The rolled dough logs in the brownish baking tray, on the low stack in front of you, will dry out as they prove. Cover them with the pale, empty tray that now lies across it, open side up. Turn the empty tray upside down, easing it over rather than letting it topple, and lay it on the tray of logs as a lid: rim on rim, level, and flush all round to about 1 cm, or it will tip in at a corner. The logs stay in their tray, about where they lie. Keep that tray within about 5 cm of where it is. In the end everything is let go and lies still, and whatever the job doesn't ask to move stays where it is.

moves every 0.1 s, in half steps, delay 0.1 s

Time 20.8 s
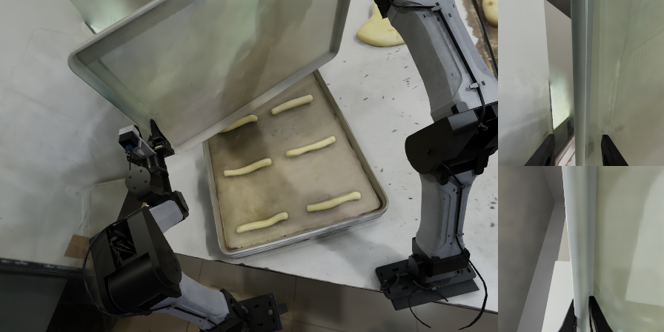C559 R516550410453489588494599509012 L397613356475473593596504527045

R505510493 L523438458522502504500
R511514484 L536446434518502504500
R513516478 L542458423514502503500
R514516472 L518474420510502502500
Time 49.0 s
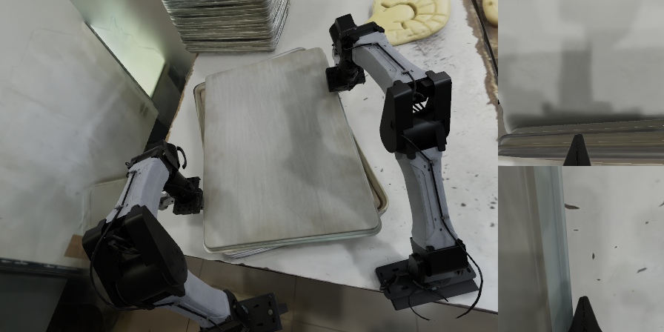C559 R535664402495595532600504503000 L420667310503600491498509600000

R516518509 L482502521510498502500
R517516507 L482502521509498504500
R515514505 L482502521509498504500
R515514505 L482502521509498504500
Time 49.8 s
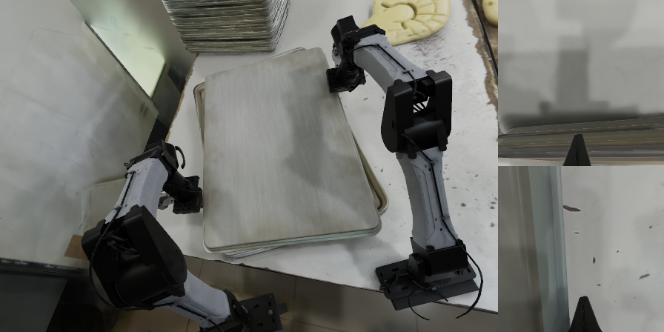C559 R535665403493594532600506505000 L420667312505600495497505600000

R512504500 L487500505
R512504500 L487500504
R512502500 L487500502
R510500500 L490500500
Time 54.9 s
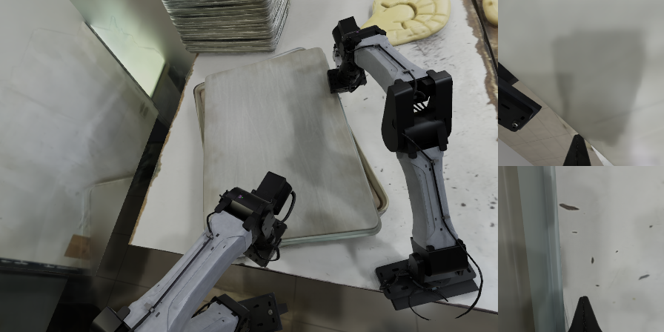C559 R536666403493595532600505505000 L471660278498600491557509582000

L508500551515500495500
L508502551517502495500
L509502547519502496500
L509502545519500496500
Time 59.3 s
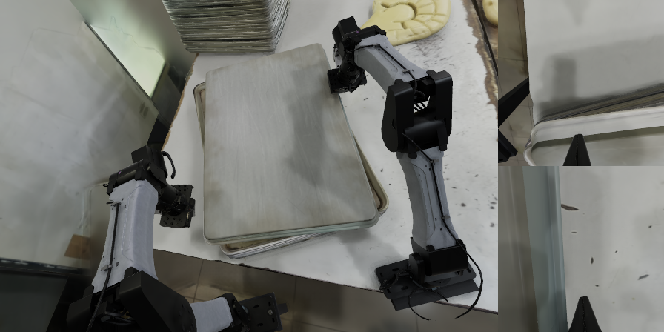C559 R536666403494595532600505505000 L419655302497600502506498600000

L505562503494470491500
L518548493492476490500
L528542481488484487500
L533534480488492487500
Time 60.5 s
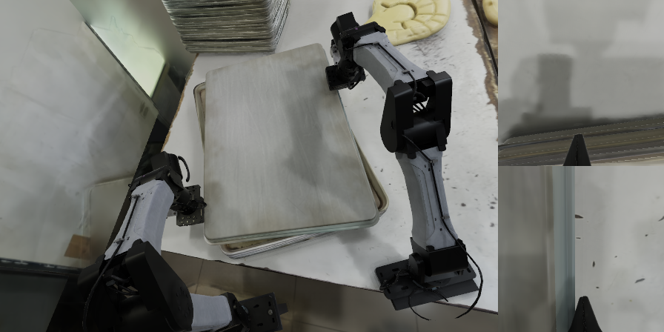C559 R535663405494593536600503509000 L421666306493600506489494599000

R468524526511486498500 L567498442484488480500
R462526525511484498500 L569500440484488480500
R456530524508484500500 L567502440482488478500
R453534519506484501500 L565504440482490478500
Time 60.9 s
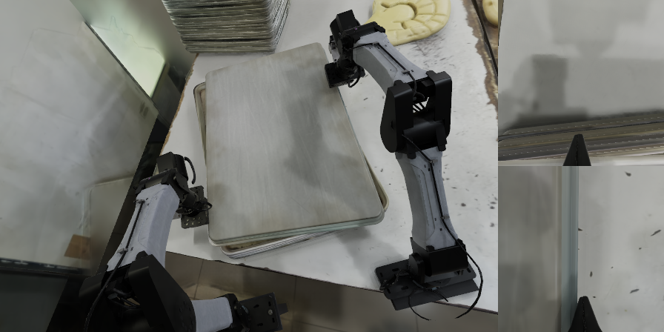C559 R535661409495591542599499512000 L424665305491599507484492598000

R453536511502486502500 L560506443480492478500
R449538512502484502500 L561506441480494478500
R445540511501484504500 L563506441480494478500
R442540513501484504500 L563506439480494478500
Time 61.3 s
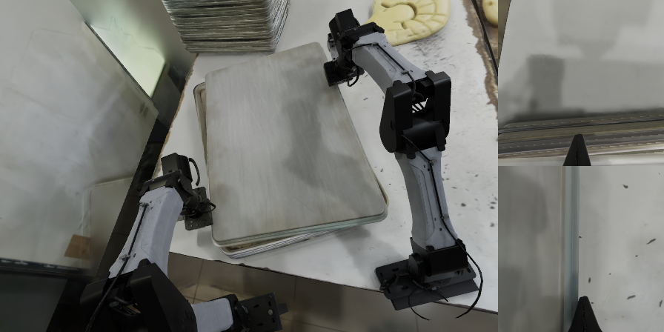C559 R534660411496589545599497514000 L426665304490599508480491597000

R440542512503482505500 L563508441480494476500
R442542507501484506500 L558508442478496475500
R442544503499484506500 L556508446478498475500
R445548497495486507500 L553508447478500475500
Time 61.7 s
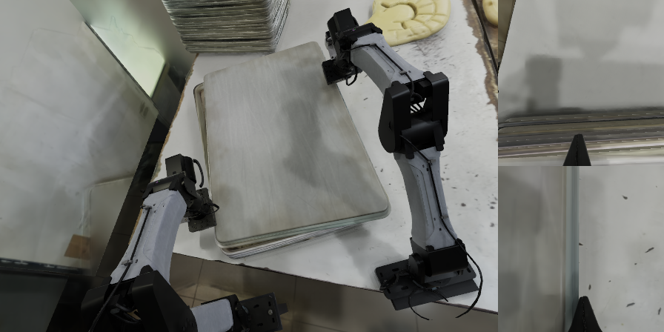C559 R533659413496588548599496515000 L428665303490599508477490597000

R446550493493486507500 L551508447478502475500
R447550491493486507500 L551508449480502478500
R447550491493486507500 L551506449480502478500
R451550490491488506500 L547506450480502478500
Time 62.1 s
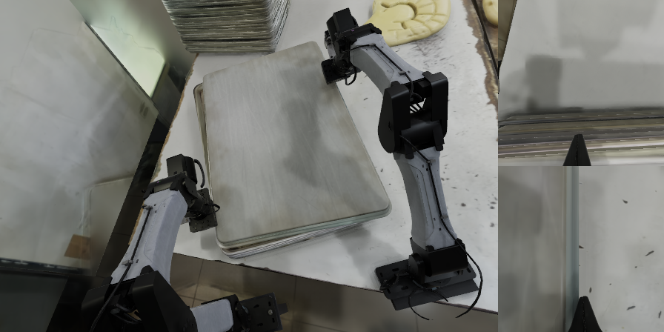C559 R532659414496586550599496516000 L429665302491599507477491597000

R456548485489488506500 L542506453480502478500
R467544479487492505500 L538506463484502480500
R474544476485494503500 L535506468486502481500
R476542475483496503500 L535506470487502481500
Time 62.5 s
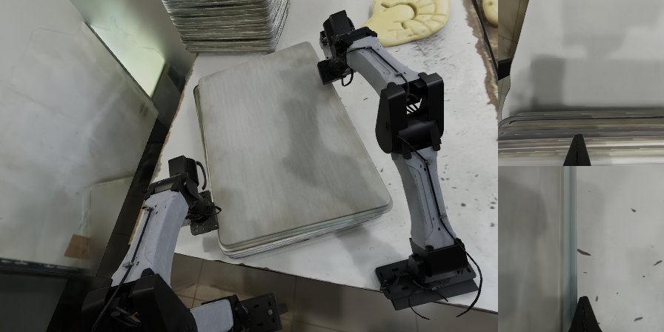C559 R530660416493585552598496519000 L430665300492600504476494597000

R478542475485496503500 L535506470487502481500
R478542475485496503500 L535506470487502481500
R479542473485496503500 L535506470487502481500
R479542473485496503500 L535506470487502481500
R479542473483496503500 L535506470487502481500
R479540471483496503500 L535506470487502481500
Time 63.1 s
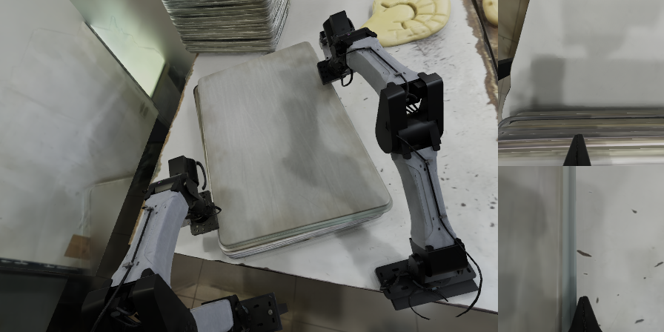C559 R529660416493585552598496520000 L430665300492600504476494597000

R481540472483496503500 L534506472487502481500
R481540472483496503500 L534506472487502481500
R481540472483496503500 L534506472487502481500
R500500500500500500500 L500500500500500500500
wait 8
R512506482488494510500 L502502498498502489500
R526510464476486520500 L505502497494502480500
R523522466474482527500 L507504495493504476500
R522530470476482528500 L511504496491506472500
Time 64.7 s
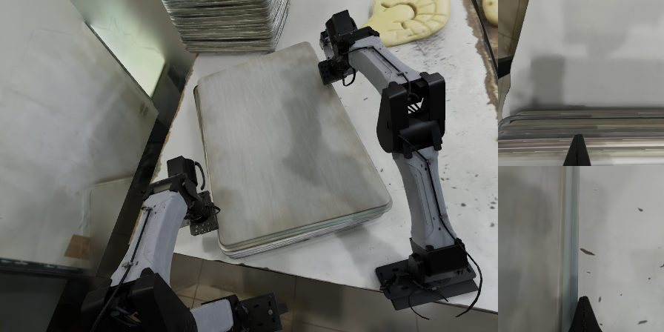C559 R529661414484587547597505524000 L430666300497600503475496597000

R518528479483486523500 L513500496492506478500
R511520484488490518500 L519496498495506485500
R505506487494494511500 L520496500496504489500
R500502488495496505500 L522496500496504489500
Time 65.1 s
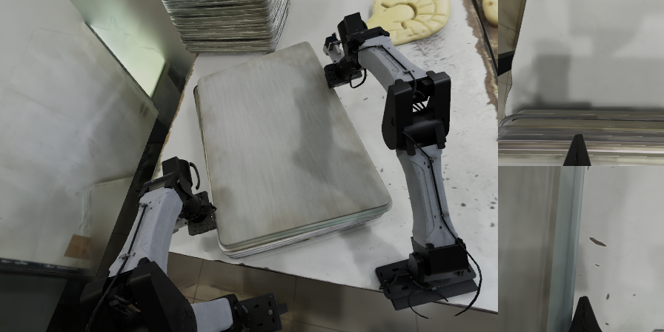C559 R530665412472587541594516529000 L430666300501600501475499597000

R496500489 L524496501496504489500
R490496488 L526496501496504489500
R486496487 L526496501496504487500
R480496486 L526496501496504487500
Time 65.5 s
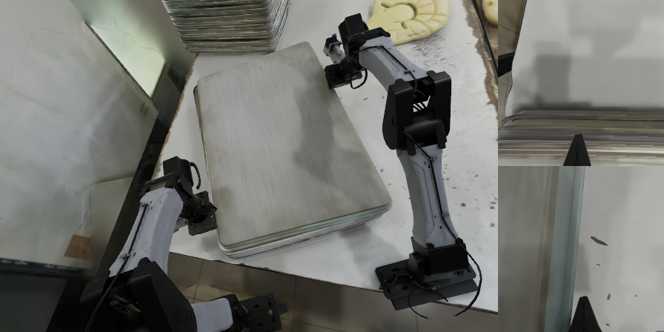C559 R530666412472587540594517530000 L430666300499600501476499597000

R476494485 L526496501497504485500
R473494482 L526496501497504485500
R469494482 L526496501497504485500
R465494481 L526496501497502485500
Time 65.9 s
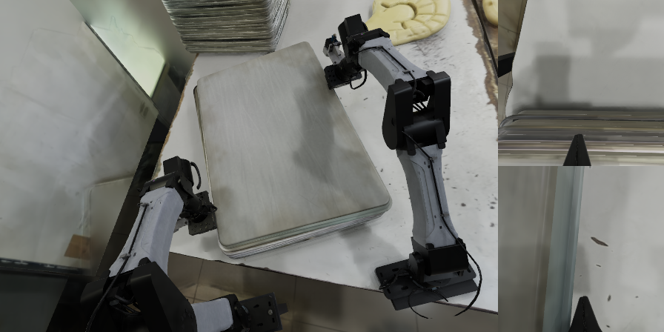C559 R529667413472587541594516530000 L430666300499600501476499597000

R465490481 L526496501497502485500
R464488478495498503500 L526496501497504485500
R462490476495498505500 L526496501497504485500
R462490474495498505500 L526496501497504485500
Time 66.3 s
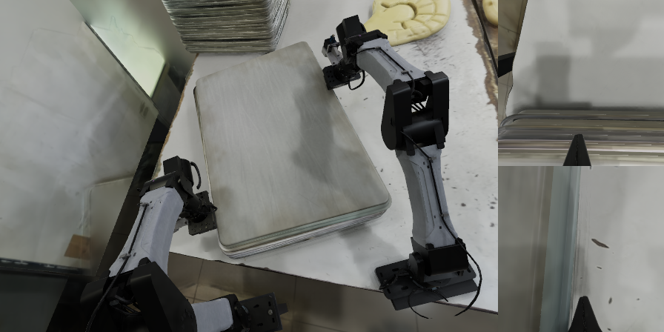C559 R529667413473587542594515529000 L430666300500600501476499597000

R462488474493498505500 L526498501499504485500
R464488474493498505500 L526498501499504485500
R472488476493498505500 L522498500499504485500
R480488478493498505500 L520498500499504485500
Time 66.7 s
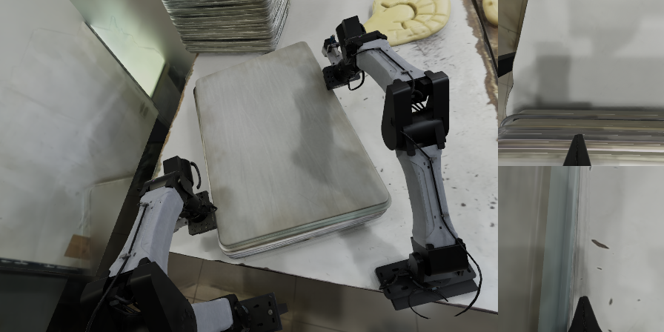C559 R529667413473587542594515529000 L430666300500600501476499597000

R484488478493498505500 L518498500499504485500
R484488478493496505500 L518498500499504485500
R490488480493496505500 L515498499499502485500
R496488481493496505500 L513498498499502485500
R502488482493496505500 L509498498499502485500
R504488482493498505500 L507498497498504487500
R504488482493498505500 L507498497496504489500
R504488482493498505500 L507498497496504489500
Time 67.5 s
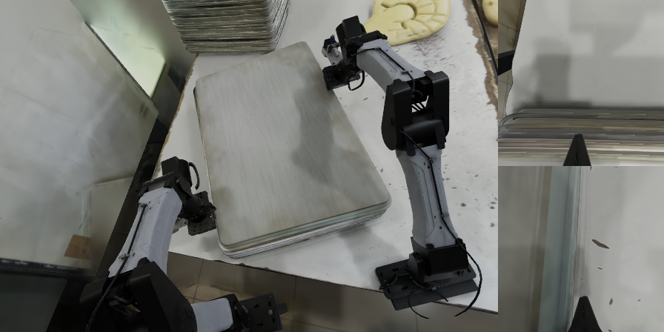C559 R528667413473587542594515529000 L430666300502600501476499597000

R504488482493498505500 L507498497496504491500
R504488482493498505500 L507498497498502491500
R503488484493498505500 L507496497498502491500
R505488487493500503500 L507496497498502491500
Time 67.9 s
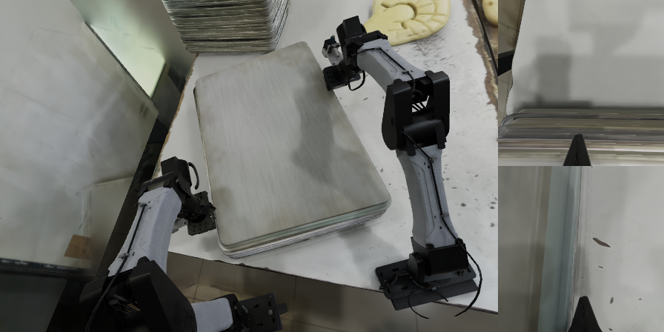C559 R528667412471587540594517530000 L430666300503600501476500597000

R504486493 L507496497497502493500
R502484500 L507496497
R503486505 L507498497
R502486509 L504498499
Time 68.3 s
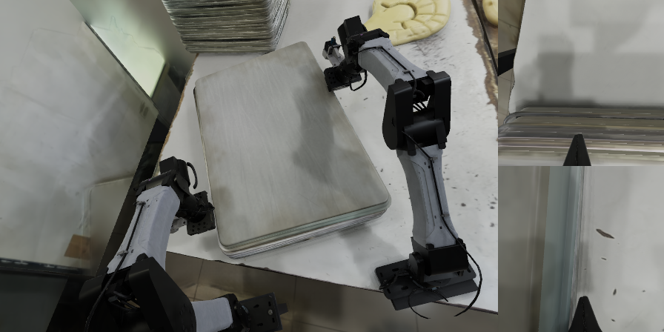C559 R528667410470588536593519530000 L430666299505600500477501597000

R504490511506502499500 L504498501
R504490511506502499500 L504498501
R504492511506502499500 L504498501
R504492511506502499500 L504498501
R504492511506502499500
R504492511506502499500
R504492509506502499500
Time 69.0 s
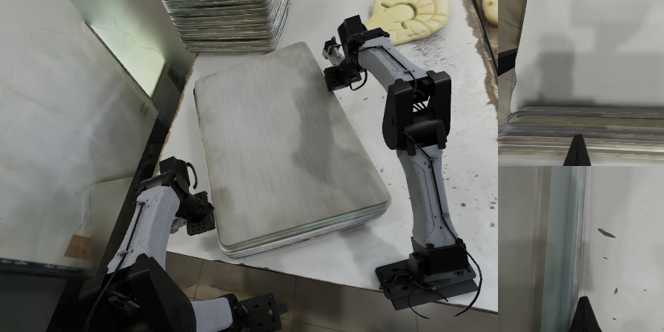C559 R528666410470588537593519530000 L430666299505600499477502597000

R505494507
R505496503
R506494499
R507494497
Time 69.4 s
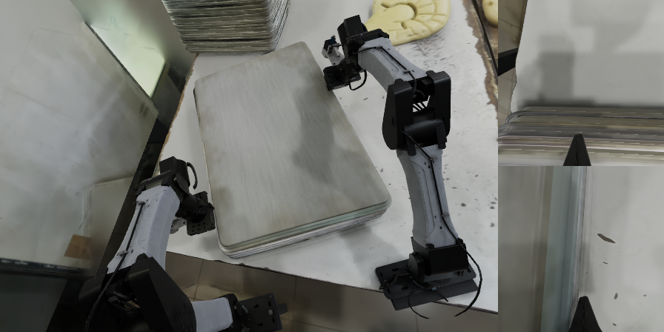C559 R528667411469587539593519530000 L430666299505600499477502597000

R507494497
R507494497
R507494497
R507494497
R507496497
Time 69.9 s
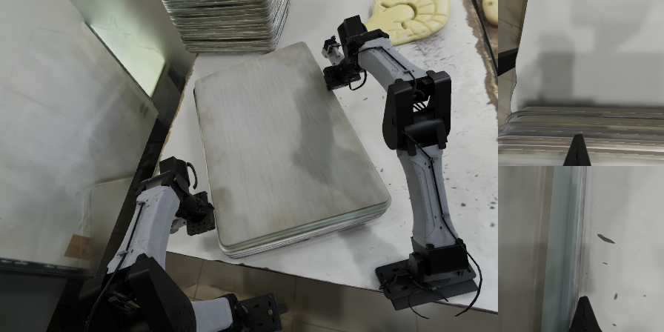C559 R528666411470587539593519530000 L430666299505600499477502597000

R507498497
R506502499
R506504499
R506504499
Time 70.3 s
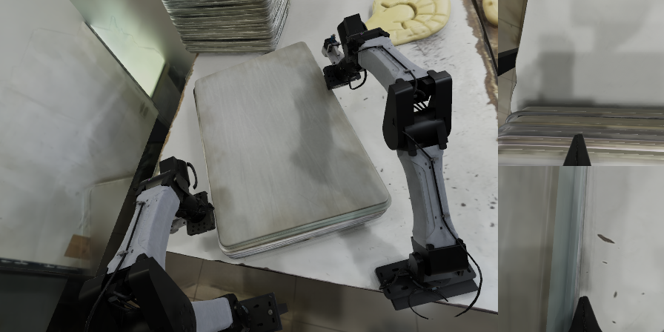C559 R528665411470587539593519530000 L430666299505600499477502597000

R520500504 L488496498
R533496507 L473492494
R555464501 L455460491
R570432496 L433432489501502506500
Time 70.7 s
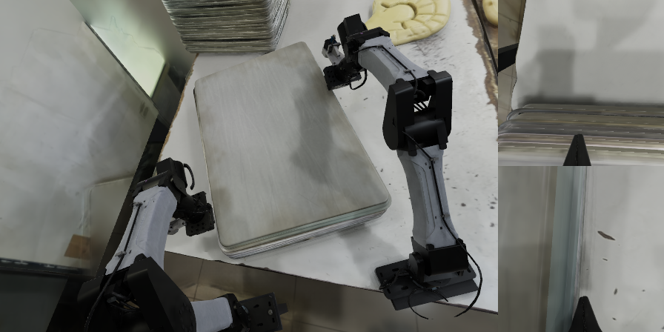C559 R529665410470588537593519530000 L431664299512599500477502597000

R584406478502500498540 L419408486499502514540
R584384460504500499540 L411400476496502522540
R571382443504498499540 L419408467489504524540
R558394436504496499540 L424420462487504524540
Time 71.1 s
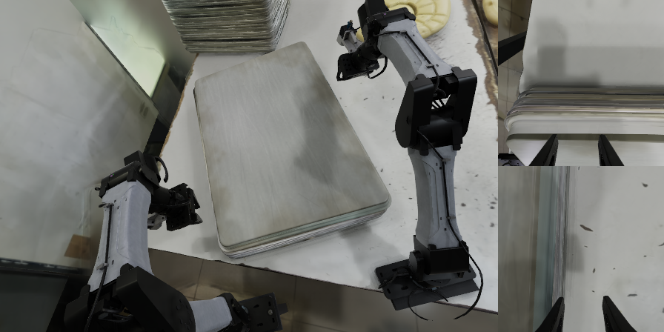C559 R540648406471587540594519528047 L425648301516598507476497597047

R538446453498494500540 L438456463483502523540
R526494475494496499528 L446486465481502523528
R516526493492496498512 L453508470481500523512
R512530500494498499500 L449510478485500524505
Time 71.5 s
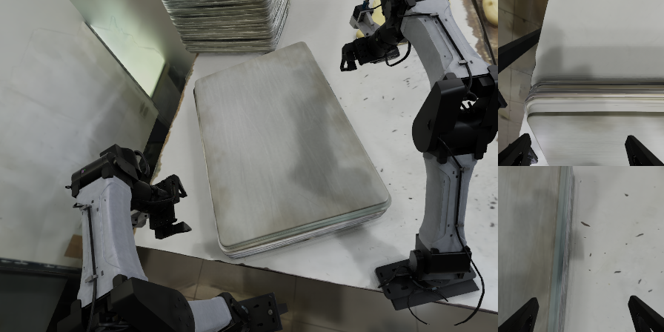C559 R544638399470586540594518530094 L423641299518598505478499598094

R513528505 L446508483489500526500
R513528505 L446508485489498526500
R513524507 L447508487491498527500
R511524506 L453506489491500525500
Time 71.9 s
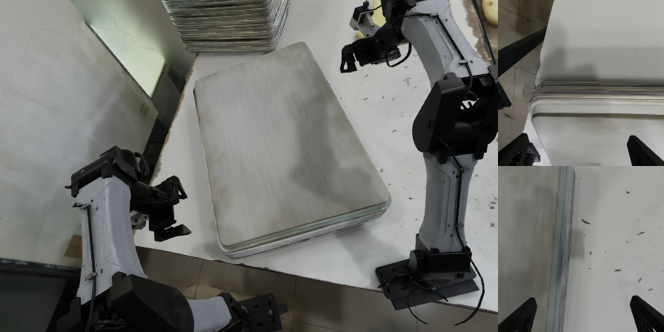C559 R544639399470587540593518531094 L422641298517598503478501597094

R505520507 L459504492493500523500
R501516506 L467502493494500519500
R497508504 L473502493495500515500
L481502494496500511500
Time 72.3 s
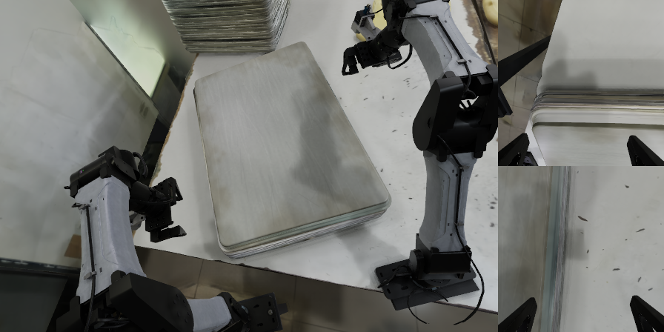C559 R545642400470588538593519530094 L418642297510599502478501598094

R498496502 L489502496496500507500
R498494502 L496500497
R498494500
R498496500
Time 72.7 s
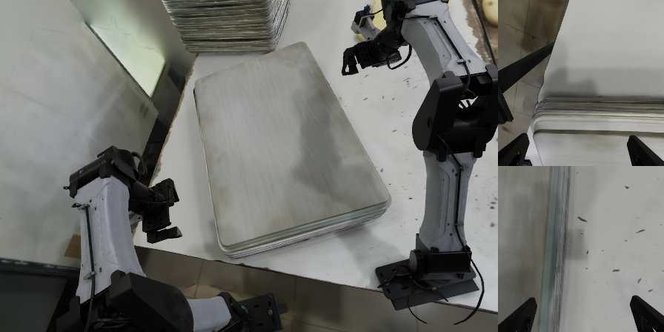C559 R545642400470587538593519530094 L416642297506600500478501597094

R498496500
R498496500
R498496500
R500496500
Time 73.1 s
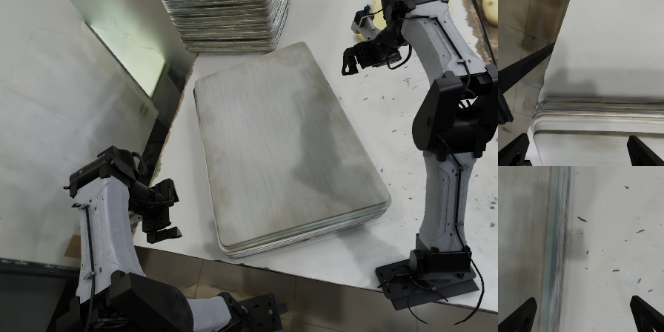C559 R545642400470587538593519530094 L416642297506600500478501597094

R500496500
R500496500
R500496500
R500496500
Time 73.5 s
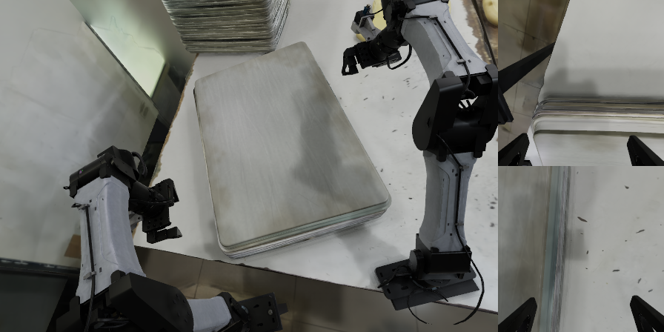C559 R545642400470587538593519530094 L416642297506600500478501597094

hold
R500496500
R500496500
hold
